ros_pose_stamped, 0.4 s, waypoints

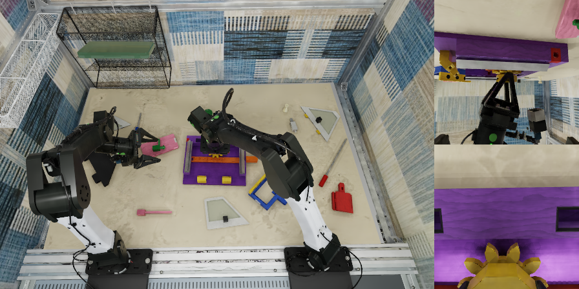R 382 5 48, 27 0 -96, -6 -100 -2, 42. L 343 214 114, 17 -81 -57, 98 20 1, 78. Camera -102 -11 898, 51 1 -86, -1 -100 -2
right_pose: {position: {x: 0.3817, y: 0.0047, z: 0.0479}, orientation: {x: -0.990, y: 0.031, z: -0.137, w: 0.004}}
right_gripper: {position: 0.0417}
left_pose: {position: {x: 0.3432, y: 0.2137, z: 0.1143}, orientation: {x: 0.563, y: 0.684, z: -0.290, w: 0.364}}
left_gripper: {position: 0.0782}

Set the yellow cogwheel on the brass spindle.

right_pose: {position: {x: 0.3789, y: 0.0060, z: 0.0516}, orientation: {x: -0.991, y: 0.028, z: -0.134, w: 0.007}}
right_gripper: {position: 0.0000}
left_pose: {position: {x: 0.3436, y: 0.2137, z: 0.1138}, orientation: {x: 0.561, y: 0.685, z: -0.292, w: 0.362}}
left_gripper: {position: 0.0784}
